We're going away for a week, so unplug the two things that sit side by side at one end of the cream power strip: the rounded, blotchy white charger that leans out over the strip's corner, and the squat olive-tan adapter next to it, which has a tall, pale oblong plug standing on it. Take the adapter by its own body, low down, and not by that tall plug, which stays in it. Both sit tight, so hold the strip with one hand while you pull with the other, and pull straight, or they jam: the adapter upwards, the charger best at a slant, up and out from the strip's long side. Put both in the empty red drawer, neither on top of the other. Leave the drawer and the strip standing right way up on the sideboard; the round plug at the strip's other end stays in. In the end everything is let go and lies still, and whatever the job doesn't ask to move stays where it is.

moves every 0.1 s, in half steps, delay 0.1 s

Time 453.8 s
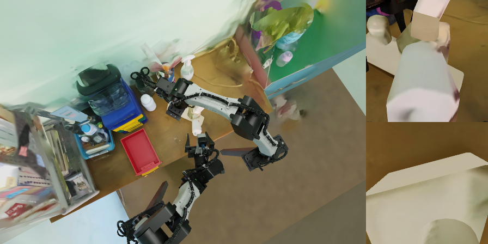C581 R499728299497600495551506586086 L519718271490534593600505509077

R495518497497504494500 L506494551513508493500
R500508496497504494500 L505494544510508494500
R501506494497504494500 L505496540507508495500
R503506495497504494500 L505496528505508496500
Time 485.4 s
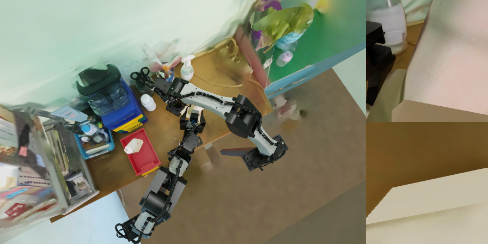C581 R498730302500600497553503585060 L517722298519524595598500480065

L502532485481504505500
L502530485483504506460
L500530484483504506460
L502530485483504506460
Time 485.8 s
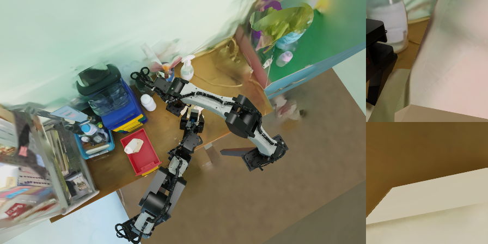C581 R498730302500600497553503585060 L517722298519525595598499481055

L499530486483504506460
L499530486483504506460
L499530486483504506490
L500530484483504506490
L502530485483504506490
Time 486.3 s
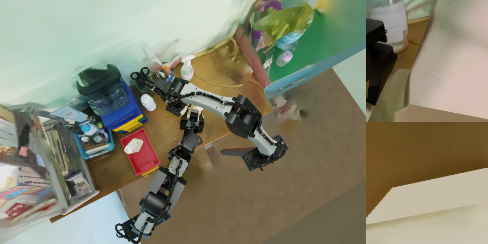C581 R498730302500600497553503585060 L517722298519525595598499481055

L499530486484504507490
L499530486484504507490
L499530486484504507490
L499530486484504507490
L499530486484504507490
L499528486484504507490
L499528486485504506490
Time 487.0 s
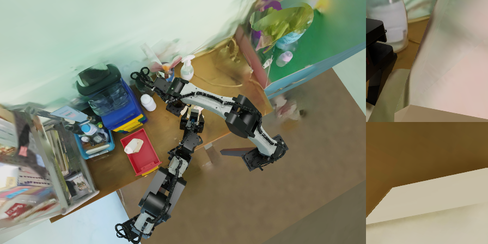C581 R498730302500600496553503585060 L517722298519526595598500481055

L498528487485502506490
L498528487487502507490
L498528487488502505490
L498526487488502505490
L498526487488502505490
L498526487488502505490
L498526487488502505490
L498526487488502505490
L498526487488502505490
L498526487488502505490
R506514497497500496490 L498510495499500502490
R513530493496500491490 L500492500514498496490
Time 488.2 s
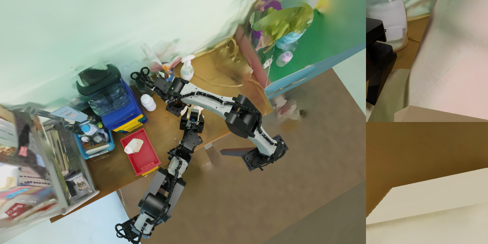C581 R498730301500600496553504585060 L517722298519527594598499480055

R513530493496500491490 L500492500518498496490
R513530493496500491490 L498494499524498495490
R513528493496500491490 L498492499526498494490
R513528493496500491490 L498490499529498493490
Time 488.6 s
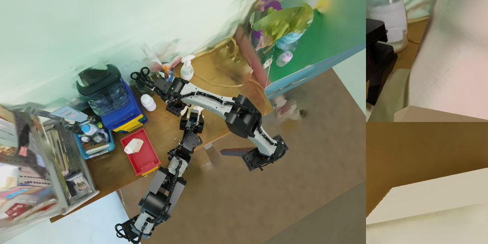C581 R498730301500600496553504585060 L517722298519524595598498480055

R513528493496500491490 L498492499530498496490
R513528493496500491490 L500490500530498499490
R513530493495500493490 L500490500530498499490
R513530493494500494490 L501492498531498501490
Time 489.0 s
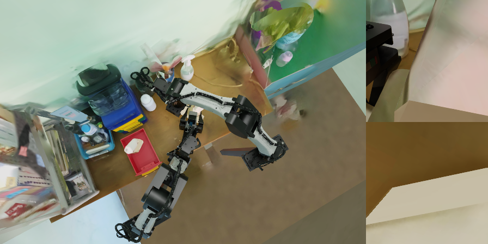C581 R498730302501600498553501585060 L517721298520516597598495481055

R512530491491500495490 L499494497526498503490
R510530490491500495490 L499496497520498504490
R510532490490498494490 L499498497517500507490
R511532488490498494490 L499500497515500506490
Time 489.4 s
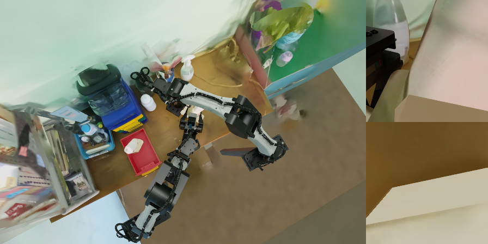C581 R498730302502600499554500584060 L517720298520509598598495481055

R510530490489498496490 L499500497515500506490
R510530490489498496490 L499500497515500506490
R510530487489498496490 L501500498515500506490
R510532487489498496490 L499500497514500508490
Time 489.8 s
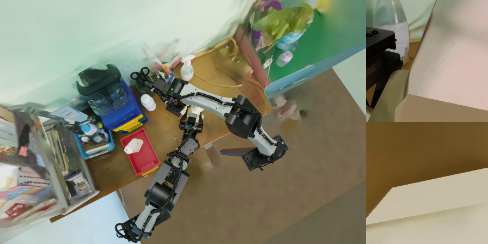C581 R498730302502600499554500584060 L517720298520509598598495481055

R511532488489498496490 L499500497512498507490
R511532488489498496490 L499502497512498507490
R511532488489498496490 L499502497512500507490
R511530488489498496490 L499502497512500507490
R511532488489498496490 L499502497512498507490
R510530487489498496490 L501502498512500507490
R511532488489498496490 L499502497512500507490
R515540485488498493490 L503474502512498500490
R518550485487498490490 L507446504511498492490
R522558480486498488490 L510422506515498490490
R527566481484498487490 L513400505521498487490
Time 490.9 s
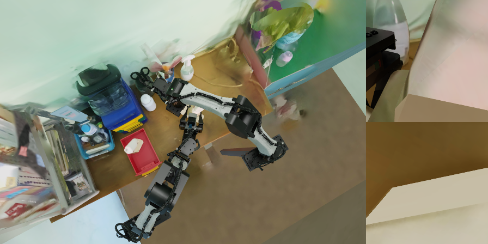C581 R498730302502600499554500584060 L517720298520510597598495481055

R527566481484498487490 L513378505529498482490
R527564481484498487490 L514358508536498477490
R524562481487498486490 L514362508536498477490
R524562481487498486490 L512372507536498477490
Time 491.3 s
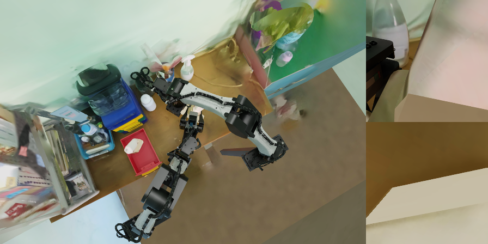C581 R498730302502600499554500584060 L517717298520512597598496480055

R524564481487498486490 L509392505532498479490
R527564481485498485490 L506404506530498480490
R527564481485498485490 L506412506529498482490
R527564481485498485490 L506420506526496482490
R511532488491498495490 L506426506526496482490
R496498495495498504490 L504434505525496484490
R496498495495498504490 L504434505525496484490
R496500495 L504434505525496484490
R496502495 L504432505525496484490
R497502496 L504432505525496484490
R496502495 L503434506525496484490
